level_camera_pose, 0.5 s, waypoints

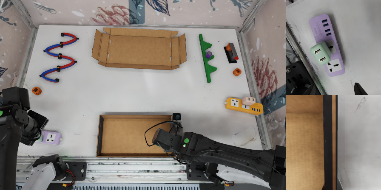R 147 820 139, 1 94 34, 100 -1 0, 8. L -374 715 149, -21 97 7, 40 3 91, 52. Camera 847, 2 92 38, 100 -2 0
R537705285501594534600499500008 L406679287479597507540503591052

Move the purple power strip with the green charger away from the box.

R537705285501594534600499500002 L399678286476597506522499597053
